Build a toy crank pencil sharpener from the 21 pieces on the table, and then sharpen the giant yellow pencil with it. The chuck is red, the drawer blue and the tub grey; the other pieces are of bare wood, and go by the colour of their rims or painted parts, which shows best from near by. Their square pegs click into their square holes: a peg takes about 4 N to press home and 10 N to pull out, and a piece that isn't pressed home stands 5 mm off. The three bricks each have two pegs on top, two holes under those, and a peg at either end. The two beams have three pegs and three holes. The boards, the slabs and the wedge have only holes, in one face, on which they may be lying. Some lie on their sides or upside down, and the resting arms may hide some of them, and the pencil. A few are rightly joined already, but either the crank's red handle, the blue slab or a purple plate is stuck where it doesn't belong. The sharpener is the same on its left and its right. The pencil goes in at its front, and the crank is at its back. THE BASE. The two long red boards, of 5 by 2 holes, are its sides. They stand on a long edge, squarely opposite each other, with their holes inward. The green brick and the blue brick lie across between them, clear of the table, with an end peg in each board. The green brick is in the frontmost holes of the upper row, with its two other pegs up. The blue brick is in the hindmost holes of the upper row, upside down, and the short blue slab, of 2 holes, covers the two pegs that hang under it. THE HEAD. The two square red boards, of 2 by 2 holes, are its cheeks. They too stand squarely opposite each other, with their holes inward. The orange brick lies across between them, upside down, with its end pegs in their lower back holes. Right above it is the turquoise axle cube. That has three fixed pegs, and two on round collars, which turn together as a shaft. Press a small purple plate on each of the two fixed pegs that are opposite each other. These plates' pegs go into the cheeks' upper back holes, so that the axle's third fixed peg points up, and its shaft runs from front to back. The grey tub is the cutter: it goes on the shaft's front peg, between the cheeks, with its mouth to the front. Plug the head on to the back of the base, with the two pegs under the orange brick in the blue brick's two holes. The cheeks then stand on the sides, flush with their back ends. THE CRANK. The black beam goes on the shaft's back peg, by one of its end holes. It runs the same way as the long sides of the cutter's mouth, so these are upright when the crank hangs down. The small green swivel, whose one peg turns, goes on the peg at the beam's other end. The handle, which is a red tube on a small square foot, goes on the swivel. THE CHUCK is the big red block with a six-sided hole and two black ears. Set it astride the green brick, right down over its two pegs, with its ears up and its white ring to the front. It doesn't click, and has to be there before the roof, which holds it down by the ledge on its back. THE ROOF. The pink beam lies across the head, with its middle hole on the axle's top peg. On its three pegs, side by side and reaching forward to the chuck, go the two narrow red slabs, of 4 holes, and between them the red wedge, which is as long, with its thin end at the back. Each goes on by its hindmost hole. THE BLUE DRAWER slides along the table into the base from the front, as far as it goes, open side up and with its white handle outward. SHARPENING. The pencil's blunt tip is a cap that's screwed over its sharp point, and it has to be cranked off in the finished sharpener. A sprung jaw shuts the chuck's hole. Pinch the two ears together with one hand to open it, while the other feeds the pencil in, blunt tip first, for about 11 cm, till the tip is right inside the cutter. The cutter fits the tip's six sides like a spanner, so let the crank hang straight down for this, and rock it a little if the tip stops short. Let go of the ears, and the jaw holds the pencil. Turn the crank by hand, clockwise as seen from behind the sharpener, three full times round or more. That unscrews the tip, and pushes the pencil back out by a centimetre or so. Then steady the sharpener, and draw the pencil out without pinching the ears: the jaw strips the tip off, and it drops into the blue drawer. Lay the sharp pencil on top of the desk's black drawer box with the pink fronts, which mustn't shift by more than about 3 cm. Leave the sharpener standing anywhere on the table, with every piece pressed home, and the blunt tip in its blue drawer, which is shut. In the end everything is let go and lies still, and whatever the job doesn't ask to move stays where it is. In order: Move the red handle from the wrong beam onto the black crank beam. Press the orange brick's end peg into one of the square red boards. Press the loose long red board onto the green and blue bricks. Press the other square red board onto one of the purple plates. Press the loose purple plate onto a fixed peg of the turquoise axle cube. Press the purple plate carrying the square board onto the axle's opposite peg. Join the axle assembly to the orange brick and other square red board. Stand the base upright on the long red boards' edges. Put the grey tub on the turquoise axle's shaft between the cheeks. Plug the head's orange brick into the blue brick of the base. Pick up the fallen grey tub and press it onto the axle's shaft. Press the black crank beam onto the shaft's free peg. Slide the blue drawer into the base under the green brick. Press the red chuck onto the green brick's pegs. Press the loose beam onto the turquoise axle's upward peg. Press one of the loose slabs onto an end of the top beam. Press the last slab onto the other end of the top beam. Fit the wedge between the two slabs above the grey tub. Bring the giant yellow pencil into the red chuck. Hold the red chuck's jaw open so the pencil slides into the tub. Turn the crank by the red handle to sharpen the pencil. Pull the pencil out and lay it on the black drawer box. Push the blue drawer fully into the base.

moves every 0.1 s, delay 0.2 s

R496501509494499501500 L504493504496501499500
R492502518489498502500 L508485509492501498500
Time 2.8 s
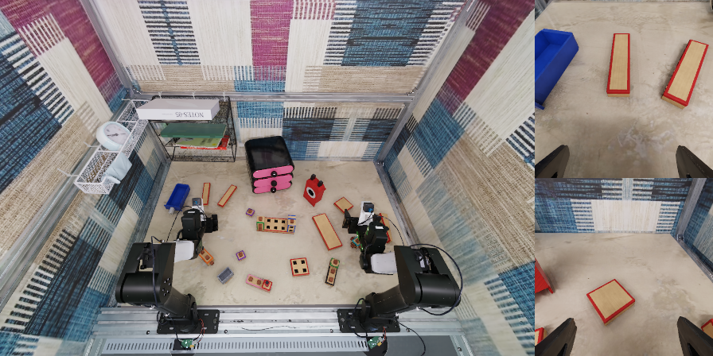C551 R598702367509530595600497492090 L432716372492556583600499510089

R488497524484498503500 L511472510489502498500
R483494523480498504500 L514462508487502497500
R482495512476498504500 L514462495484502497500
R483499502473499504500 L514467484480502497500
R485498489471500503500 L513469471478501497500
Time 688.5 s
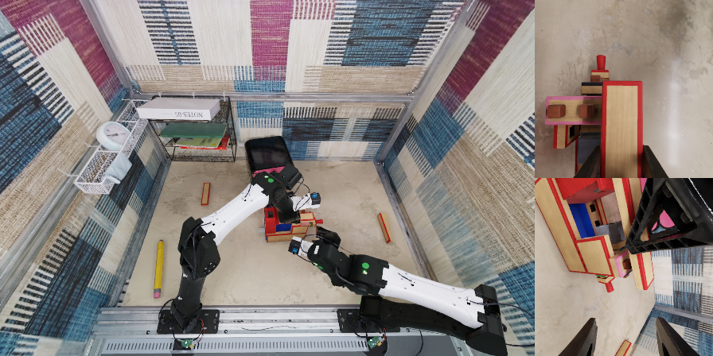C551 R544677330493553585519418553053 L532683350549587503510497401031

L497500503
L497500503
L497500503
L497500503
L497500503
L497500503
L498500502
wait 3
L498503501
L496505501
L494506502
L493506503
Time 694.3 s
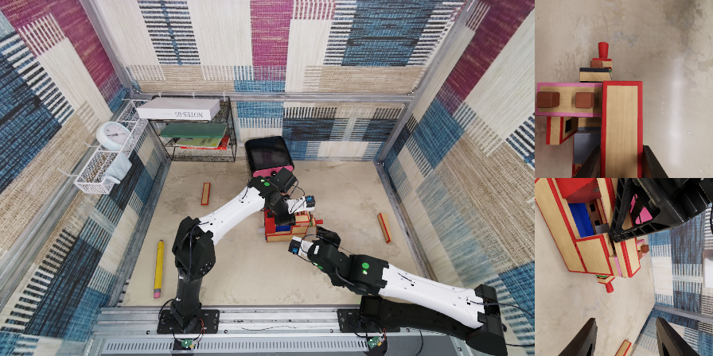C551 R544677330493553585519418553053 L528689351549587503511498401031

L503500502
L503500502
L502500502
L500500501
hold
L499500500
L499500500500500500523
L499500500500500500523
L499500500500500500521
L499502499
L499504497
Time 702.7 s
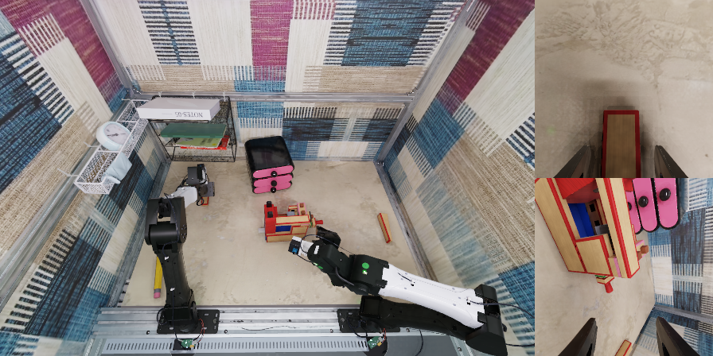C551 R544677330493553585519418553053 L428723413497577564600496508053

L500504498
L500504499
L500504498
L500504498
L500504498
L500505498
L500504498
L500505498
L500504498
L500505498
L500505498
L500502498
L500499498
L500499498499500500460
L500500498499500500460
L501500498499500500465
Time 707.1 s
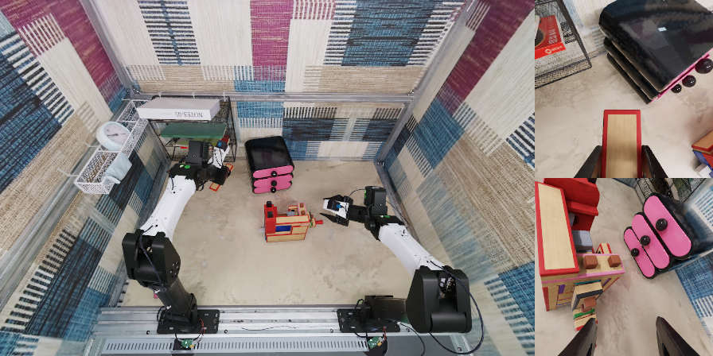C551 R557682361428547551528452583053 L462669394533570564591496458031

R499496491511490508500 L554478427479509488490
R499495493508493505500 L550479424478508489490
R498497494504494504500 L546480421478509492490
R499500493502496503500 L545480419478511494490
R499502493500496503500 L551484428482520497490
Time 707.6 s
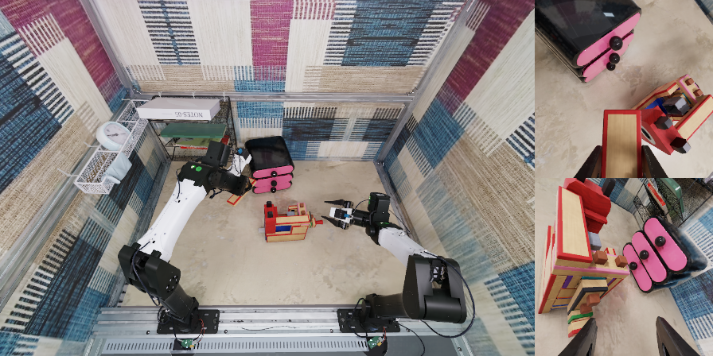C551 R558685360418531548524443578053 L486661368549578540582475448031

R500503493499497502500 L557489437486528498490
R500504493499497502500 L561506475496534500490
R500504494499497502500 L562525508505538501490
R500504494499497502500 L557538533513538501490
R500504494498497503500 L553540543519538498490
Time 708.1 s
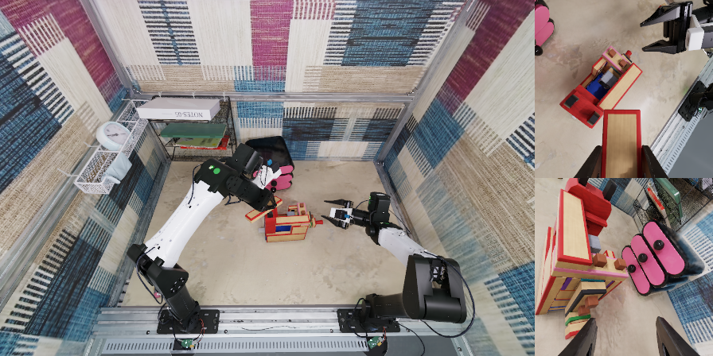C551 R558684360417530547523441577053 L508655347557581513563466430031

R500504494498497503500 L547530540522535495490
R500504494498498503500 L544520535523532492490
R500503494498498502500 L537513526520527492490
R500503494498498502500 L532510521517523492490
R500504493498498502500 L527508514514519493490
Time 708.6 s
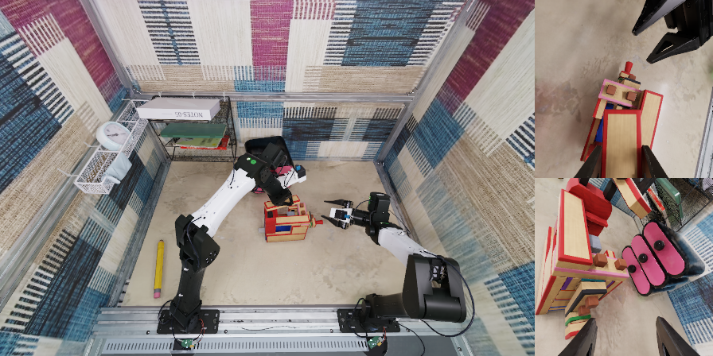C551 R558684360417530547523441577053 L525672363558582505534481408031

R500504493498498502500 L524507511511516494490
R500504493498498502500 L522507508508513495490
R500504493498498502500 L521510507506511495490
R500504493498498502500 L518509502504509496490
R500503494498498502500 L515504499503507496490
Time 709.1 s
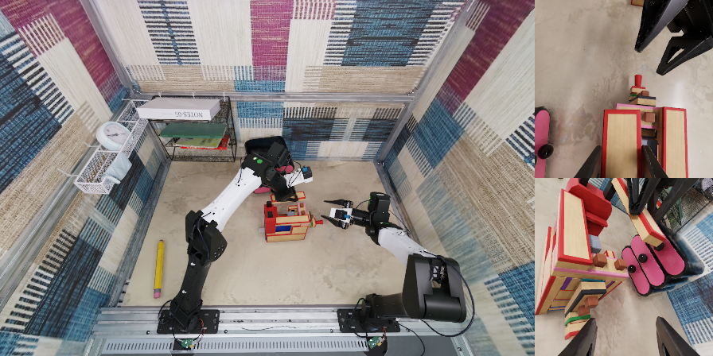C551 R558684360417530547523441577053 L530674368561579506518494402031

R500501496 L513501497501506496490
R500500498 L512502496500505496490
L511502497500505496490
L512502497500505496490
L511502497500505496490
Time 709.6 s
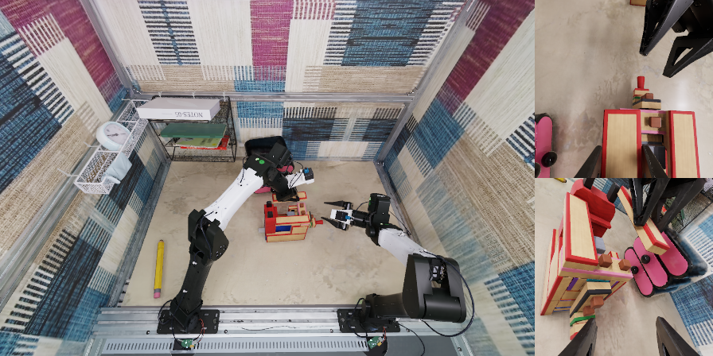C551 R558685358416529546522442578053 L532676370562578507514497401031

L511502497500505496490
L511502497499504496490
L511502497499504496490
L511502497499504496490
L511502497499504496490
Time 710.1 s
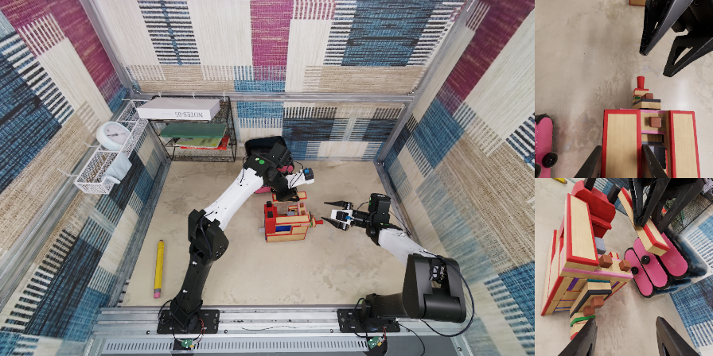C551 R558685358416529545522442578053 L532676370562578506514497401031

L511502497499504496490
L511502497499504496490
L510502497500504497490
L508501498500503498490
L505500498
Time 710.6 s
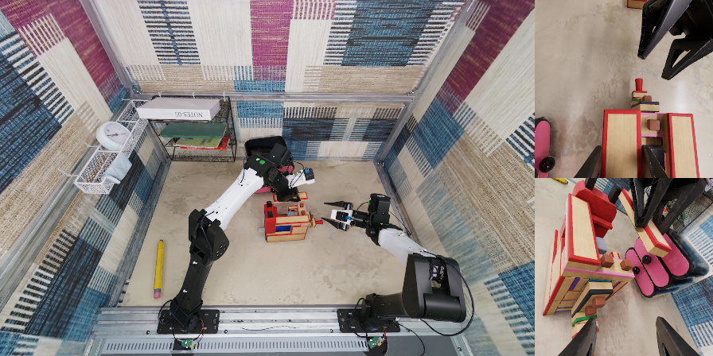C551 R558685358416529545522443579053 L533677369563577505512496401031

L502499500
L501498500
L501498500
L500503499
L499507498
L498512497
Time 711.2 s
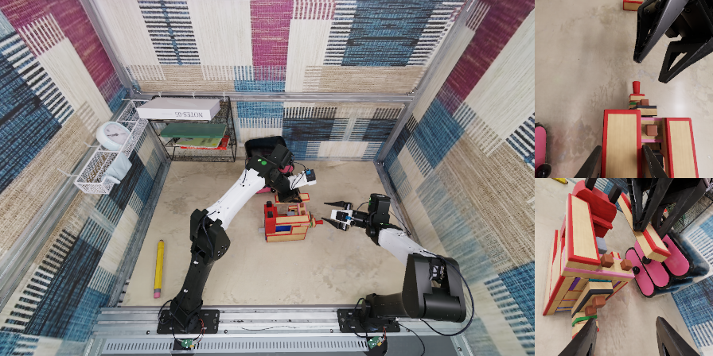C551 R558685358416529545522443579053 L535677369564577503510495401031

L496508496
L496500497504500497490
L495494497505500497490
L495494497503500498490
L495494498
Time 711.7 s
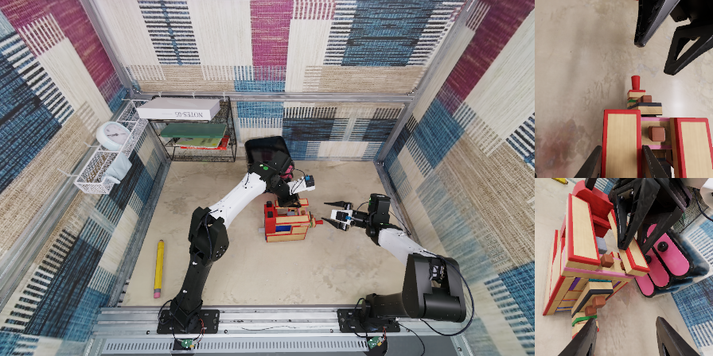C551 R558685358416529545522443579053 L535685368564577501510494401031

L495494498
L495494498
L495494497
L494494497
L494494497
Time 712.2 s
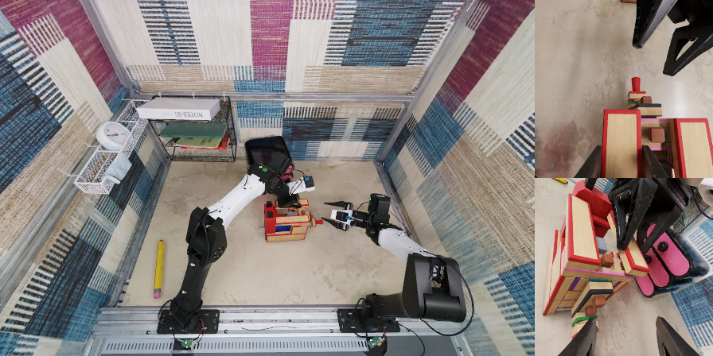C551 R558685358416529545522443579053 L535685368565576502509495401031

L494494497
L494494497
L494494497
L495494497
L495494497
L495494497
L495493497
L494492497
L493493498
L493494497
L493495497
L492496496
L491498496
L491501497
L492503498
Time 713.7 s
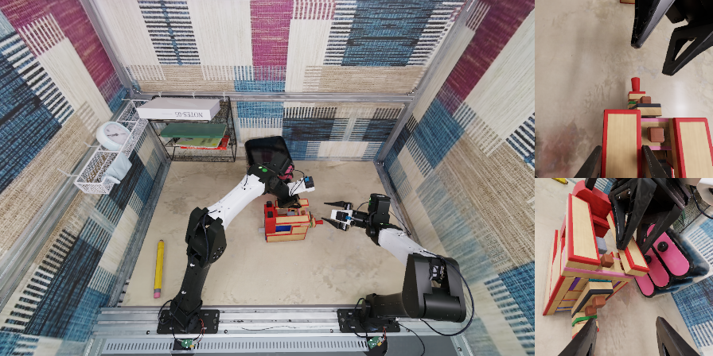C551 R558685358416529545522443579053 L535685368565576502509496400031

L492506498
L492504499
L493502499499498503490
L493502499499498503490
L493502499499498503490
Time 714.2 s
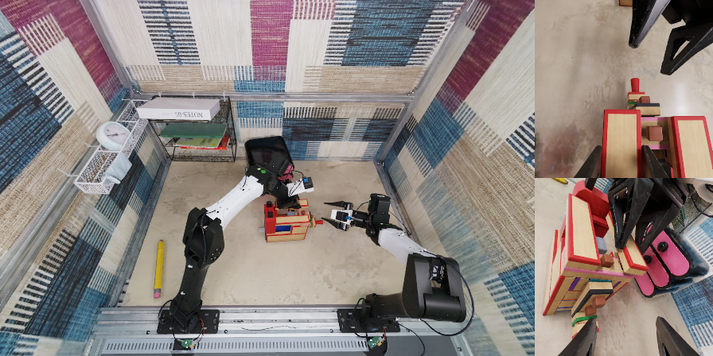C551 R558685358416529545522443579053 L535685367567574503508496400031

L493502499499498503490
L493502499499498503490
L493502499499498503490
L493502499499498503490
L493502499499498503490
L493502499499499503490
L494502499
L496502499
L497502499
L497502500
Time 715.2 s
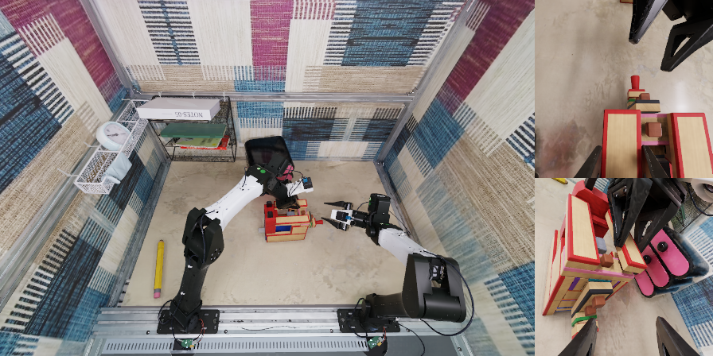C551 R558685358416529545522443579053 L534685367566575503509496400031

L497502500
L497502500
L497502500
L497502500
L498502500
L499502499
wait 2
L500502499
L500503499
L500504499
L500505499
L500506499
L500507499
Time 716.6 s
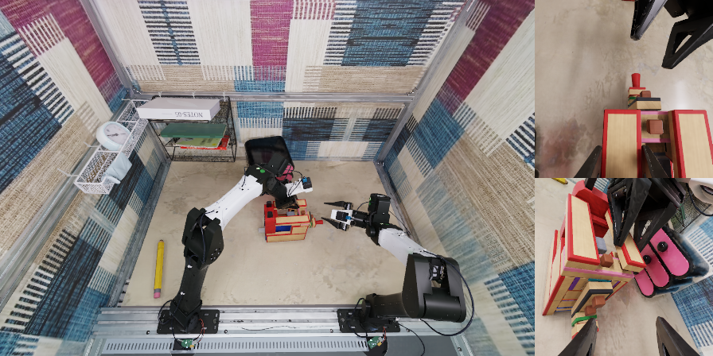C551 R558685358416529545522443579053 L533686367565576503509496401031

L500506499
L500507499
L495522498497499505490
L490537496494498509490
L485550494491497514490
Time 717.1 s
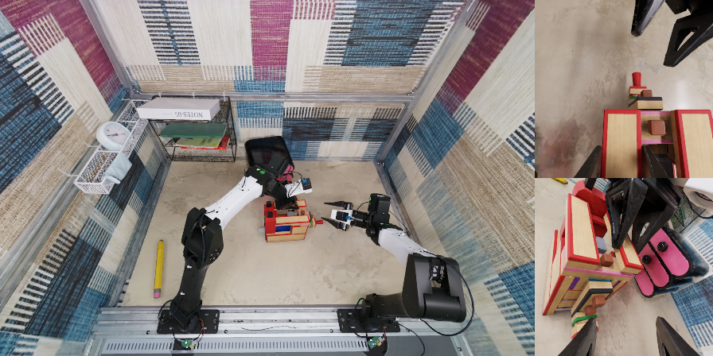C551 R558685358416529545522443579053 L533687367565576504510497401031

L481561493489496517490
L481561493489496517490
L481560493489497517490
L481560493489497517490
L481560493488497517490
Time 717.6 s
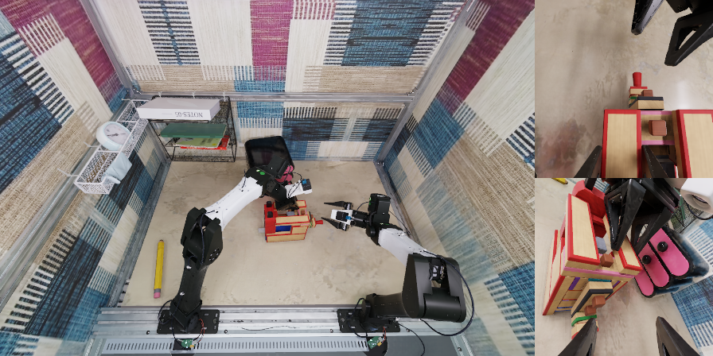C551 R558685358416529545522443579053 L533688368565575504510497400031

L486544495491498513490
L492529496494499508490
L497513498496499504490
L502498499499500500490
L502499499
hold
L500502499
L500503499
L500503499
L500503499
L500503499
L500503499
L500503499
L500503499
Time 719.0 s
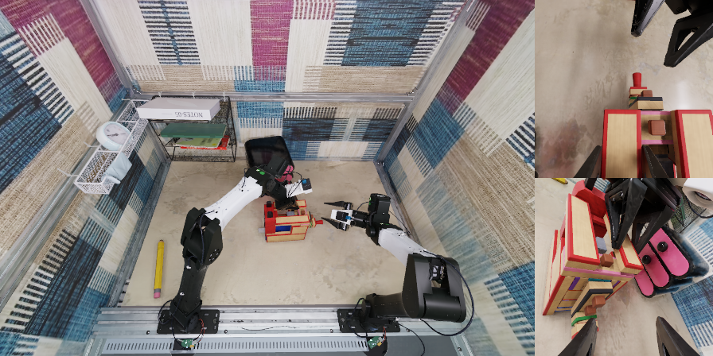C551 R558685358416529545522443579053 L533687367565575504510497400031

L501503500
L501503500
L501503500
L496518499497500504490
L491532497494499508490
L486546495492498512490
L481559492489497516490
L476572491486496520490
L471583489484496524490
L471583488484496523490
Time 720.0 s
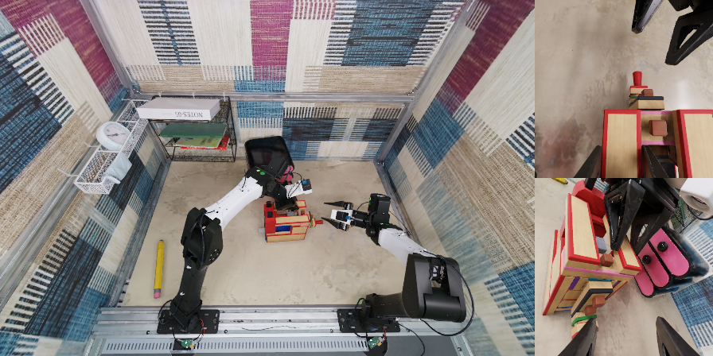C551 R558685358416529545522443579053 L533688368565576504510497401031

L471582488484496523490
L471581488485496523490
L471579489485496523490
L479558492489497516490
L487537494493498510490
L494517496496500504490
L501497499499501498490
L501498499
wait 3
R511503505496506500500 L500499500499501499523
R522507510491513499500 L500499500500501499523
R543514517482525499500 L500499500500501499521
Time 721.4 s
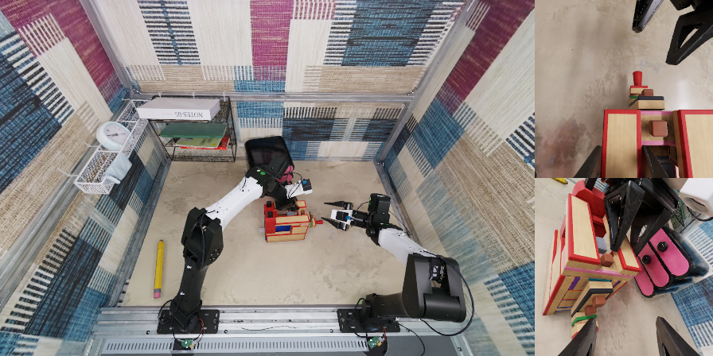C551 R558685358416529545522443579053 L533688368565576504510497401032

R558520520475534499500 L505496504502501497500
R570523518471541501500 L501488505504501496500
R576524513469544502500 L496480506504501496500
R578524504469545503500 L486467507505500496500
R578523497470546504500 L478454506506499496500
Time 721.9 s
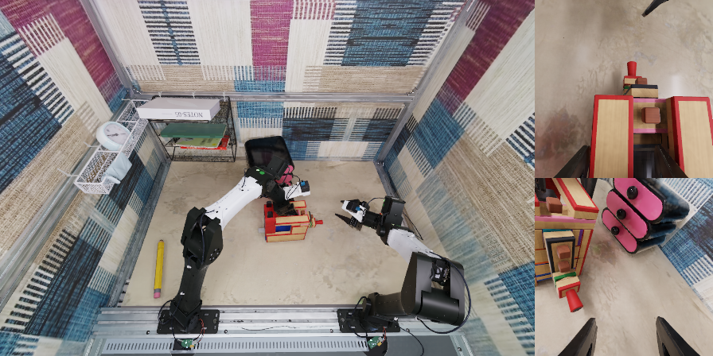C551 R578691364435541564551461577053 L530690365561579500511492401053

R577523487471547505500 L467440506508496498500
R576523480472547506500 L456431504510492501500
R574523473474547507500 L445442502511488504500
R572521469476547507500 L438459498511485507500
R559519469480541506500 L446484496508487507500
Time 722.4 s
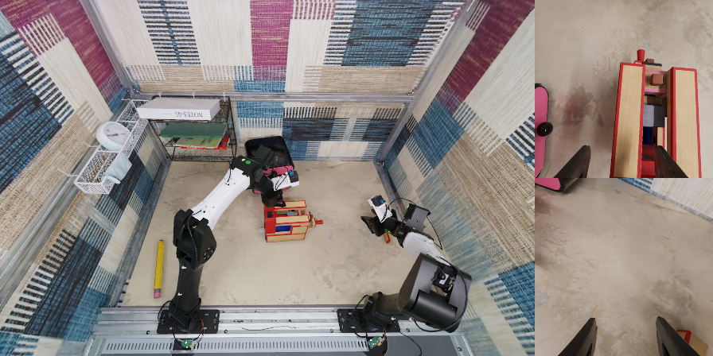C551 R609700362473563573590488543053 L516677369558581506519494402053

R548516472483535504500 L458501498507489506500
R533514482488526503500 L475507502506493504500
R524514490491519502500 L486505506508495502500
R515515498494512501500 L496494511510497498500
R509516504496507500500 L502487512511498496500
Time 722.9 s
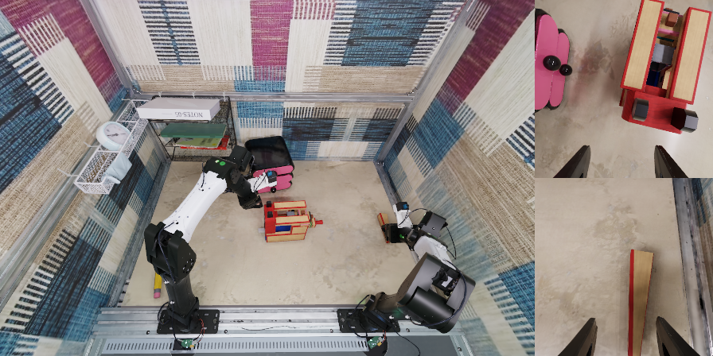C551 R629707351500578563600500500053 L495676365546588515533499406053

R506509505499504499500 L505483513511499495500
R505502505501503498500 L506484512510499495500
R503498504502502497500 L506486511509499495500
R502499503 L506486511508499495500
R501500502 L506486510508500495500
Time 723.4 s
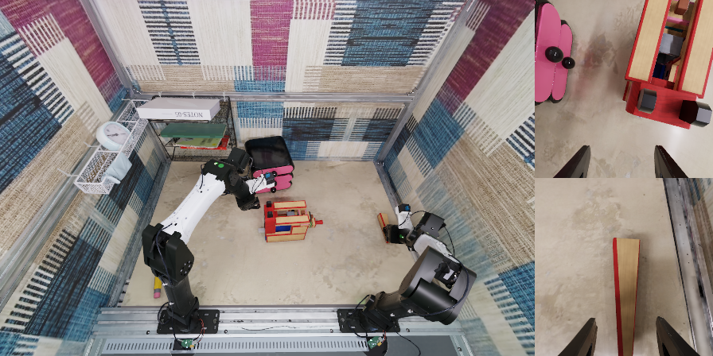C551 R632712351503581559600502492053 L493677365544588517535501406053

L506486510508499495500
L506486510508500495500
L507486510508500495500
R498501500 L507486510508500495500
R498501500 L506486510508500495500
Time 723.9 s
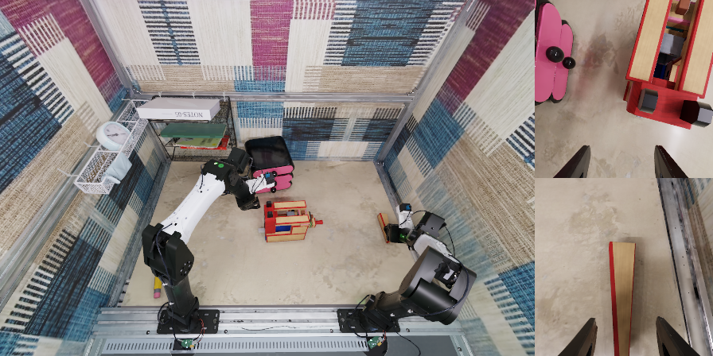C551 R633711352505580560600501491053 L493677365544588518535501406053

R498502499 L507486510508500495500
R498502498 L507486510508500495500
R498502498 L507486510508500495500
R498504501499498501500 L507486510508500495500
R498506505499497501500 L507486510508500495500
R498514512499497501500 L506487509508500496500
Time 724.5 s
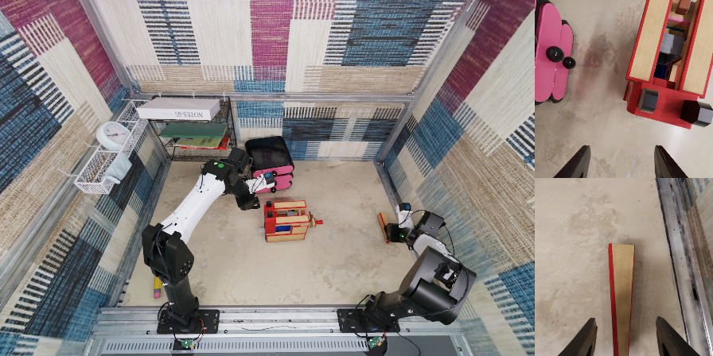C551 R633711352505580560600500491053 L493677365544588518535501406053

R498519520 L505488507506500496500
R500518524 L504493504504500497500
R503515524 L504497503
R506508521503501498500 L503498502
R506504519504501497500 L503499501
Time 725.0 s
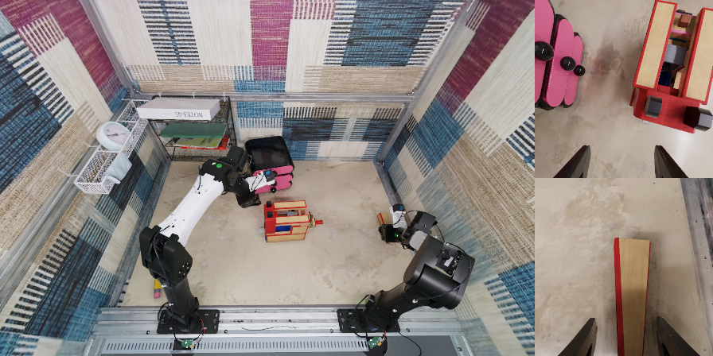C551 R631720356501582557600504494053 L494674367546586523535506407053

R505500514503501497500 L503499501
R504498510503500498500 L503499501
R503497507 L503498501
R503497505 L503498501
R502497505 L503498501
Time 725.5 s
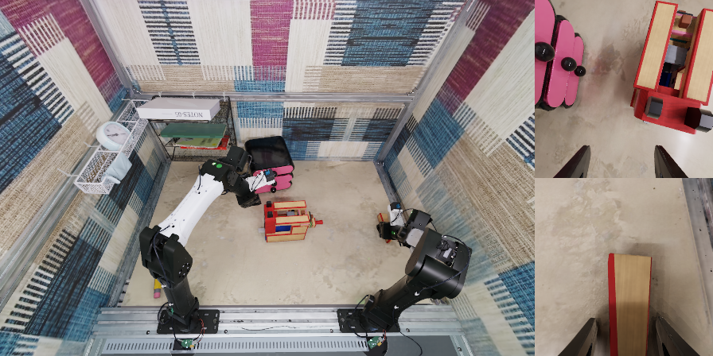C551 R632723360502581558600502493053 L494674367546586523535506407053

R502498504 L503499501
R502498504 L503499501
R502498504 L503499501
R502498504 L503499500
R502498504 L502499500
R502499503 L502499500
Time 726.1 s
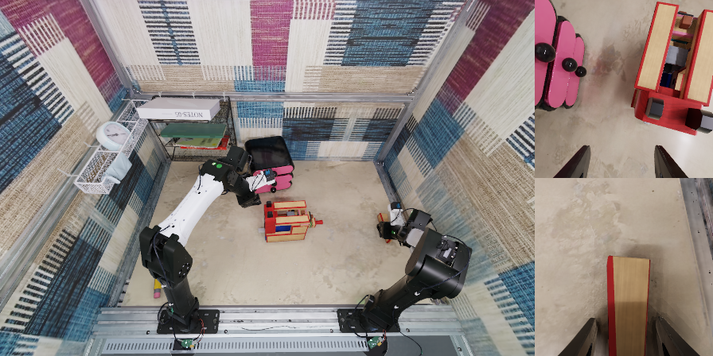C551 R632722360503581559600502493053 L494674368547585524535506407053

R502499503 L502499500
R501499503 L502499500
R501499502 L502499500
R501498502 L502499500
R501498502 L502499500
R501499502 L502499500
R501499502 L502499500
R501499502
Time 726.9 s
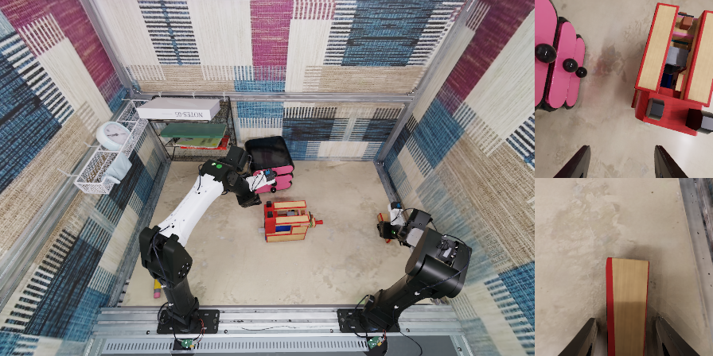C551 R633722360503581559600502493053 L495673368547585524536507407053

R501499502
R501499502
R502497503
R502496504501501499500
R502497503
hold
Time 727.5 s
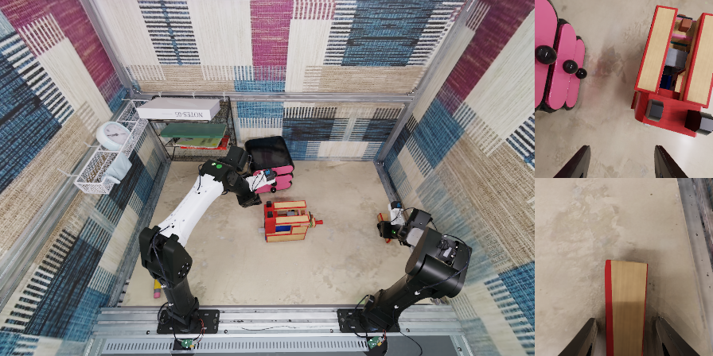C551 R633722361503580559600501493053 L495673368547585524535506407053

hold
hold
R500500500500500499460
R499500500500500500460
R499500500500500500465
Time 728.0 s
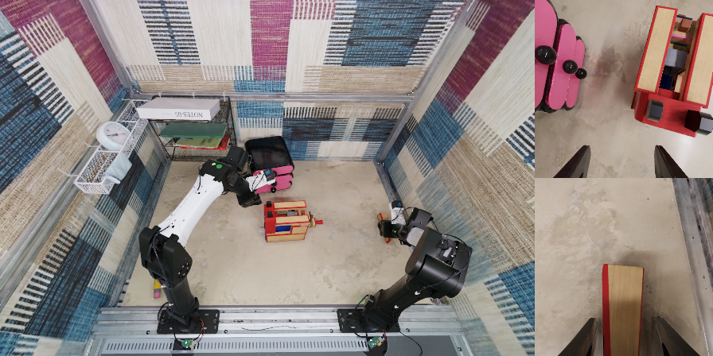C551 R633722361504580560600501492044 L495673368548585524535506407053

R499500500500500500476
R499500500500500500475
R499500500500500500475
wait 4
R496491504 L510493498503509497500
R492482508 L521486497506518494500
R480472515499498502490 L537472493513534487500
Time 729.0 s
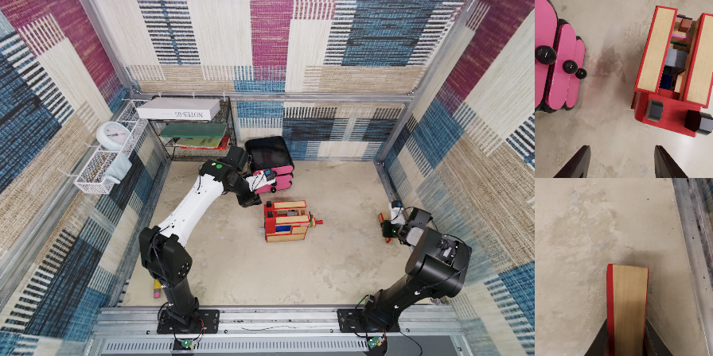C551 R633722361504580560600501492025 L495673368548585524535506407053

R471463518499496504490 L550464490518547483500
R454456519498493508490 L557468483523555479500
R441455516495491512490 L558474478526558477500
R430456507491490515490 L552485473529557474500
R425457500489489517490 L549487475534556470500
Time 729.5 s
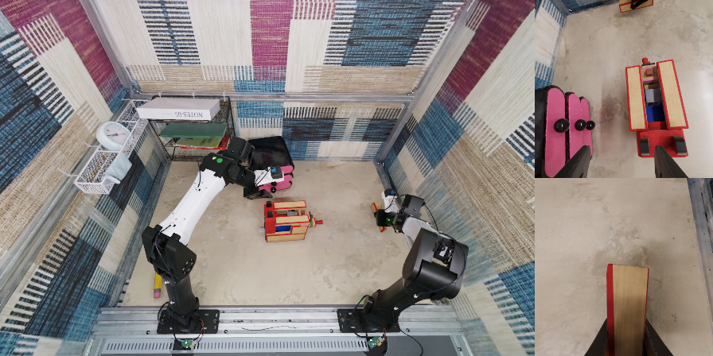C551 R623711371497580560600504499025 L509659365571569514497523403053

R423458488487489518490 L543493475535549468500
R423458480485489518490 L539500475533544468500
R424457471484489517490 L534506479525532475500
R425455465484489517490 L532504484520523480500
R428453457483490515490 L527506490512514487500
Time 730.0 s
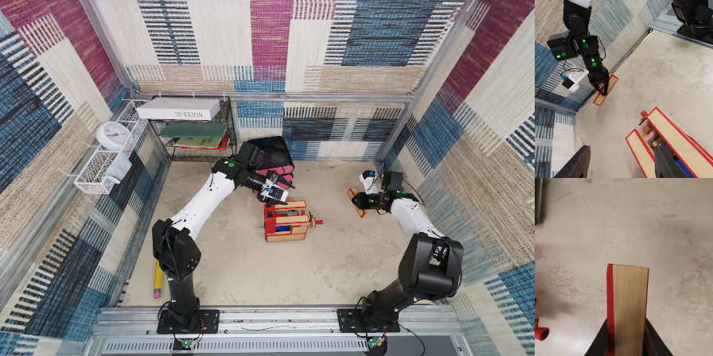C551 R594694377474582550597521515025 L525654354590541484460562432053

R431452451482490514490 L523509494506508493500
R437452444481490513490 L515509498503504496500
R441453439480490512490 L509512500
R452458438481491510490 L505513501
R461463439482492509490 L504511500497501501500
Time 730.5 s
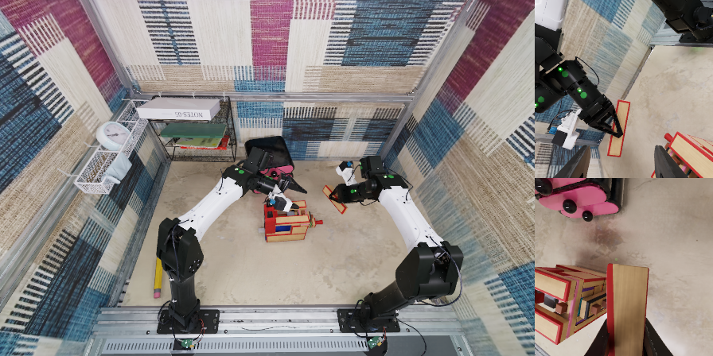C551 R565677368454583532588539526025 L533653349592530476461577449053

R473470446484495507490 L503511500496501501500
R481475453486496505490 L503512499496501501500
R487480462489497504490 L503512499496501501500
R491482468491497504490 L503512499496501501500
R494485472493498503490 L503512499496501502500
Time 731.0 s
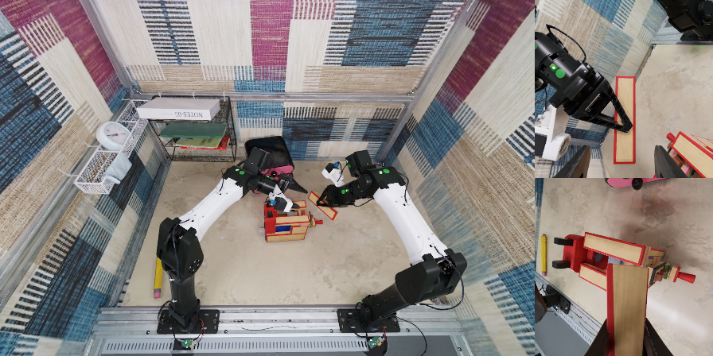C551 R550666354446583514582550527025 L534653350592530476462578450053

R494485475494498503490 L502512499495501502500
R496487479496498503490 L502512499495501502500
R498488483497498503490 L502512498495501502500
R500490487498499503490 L502512499495501502500
R500490488 L502512499495501502500
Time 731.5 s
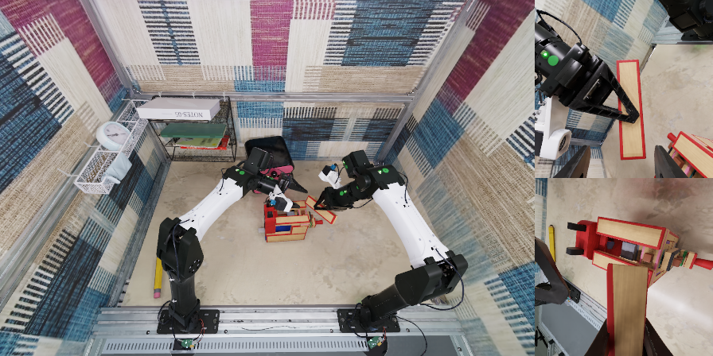C551 R547663348444583508581552526025 L534653350593530476462578450053

R500490489 L502512498495501502500
R500490489 L502512498495501502500
R500490489 L502512499495501502500
R500490489 L502512499495501502500
R500490489 L502512498495501502500
R500491490 L502512498495501502500
R500494493 L502512499495501502500
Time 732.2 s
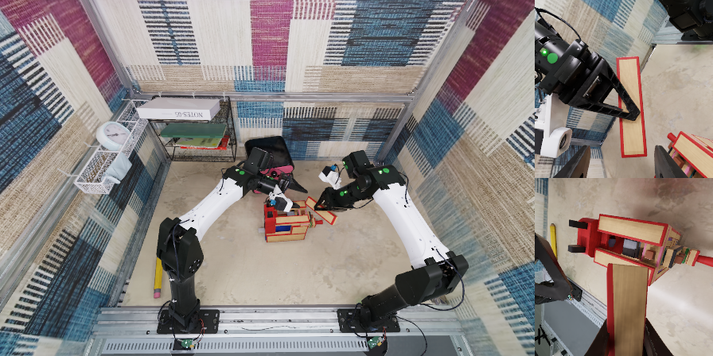C551 R547663347444582507581553525025 L534653350593530476462578450053

R500498497 L502512499495501502500
L502512498495501502500
L502512499495501502500
L502512498495501502500
L502512498495501502500
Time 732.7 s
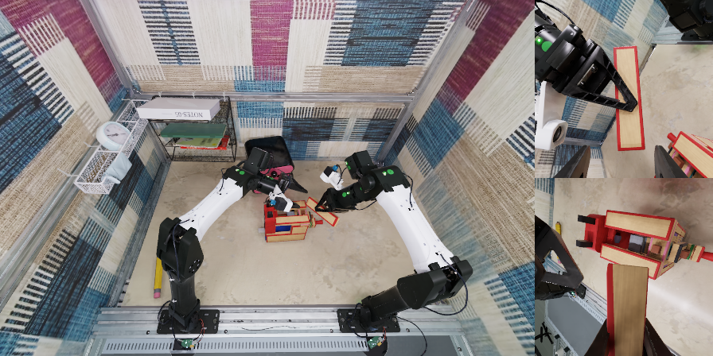C551 R547660345442581507580555525025 L534653350593530476462578450053

L502512499495501502500
L502512499495501502500
L502512499495501502500
L502512499495501502500
L502512499495501502500
L502512499496501502500
L502509498497501501500
L501505498
L501503498
L500503498
L500503498
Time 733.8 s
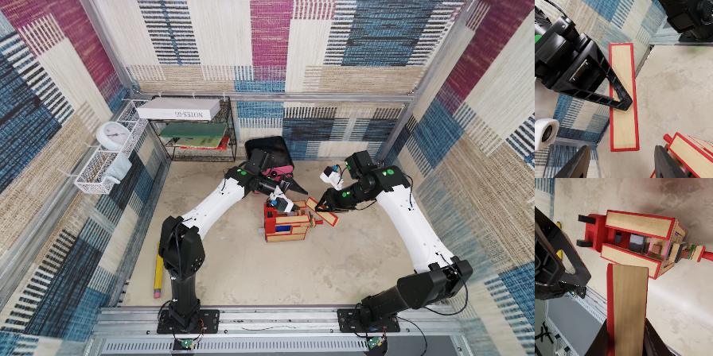C551 R547660345442581507580555526025 L534655350592530475461576448053

L500503498
L500503499
L500503499
L500502499
L501502499
L501502499
L508503498497499500500
L515505498495498499500
L521506497496498499500
L522504499498498499500
L521503502501497499500
L518506505502496500500
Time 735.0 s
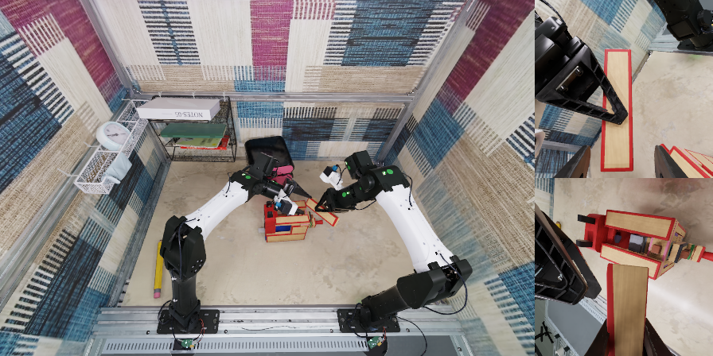C551 R547661345442581506580555526025 L539657347592528472460573444053

L515508506502496501500
L512507507502496501500
L508506508502496501500
L504504509503496501500
L502504508503496501500
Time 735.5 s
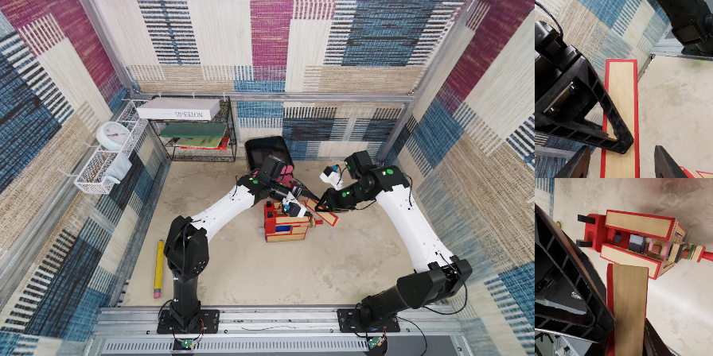C551 R547661345442581506580555526025 L544657345592527471461573444053

L502505508502497501500
L502505507502497501500
L502504507502497501500
L502504507502497501500
L502504507502497501500
L501504507503497501500
L501504507503497501500
L502504507503497501500
L502504507503497501500
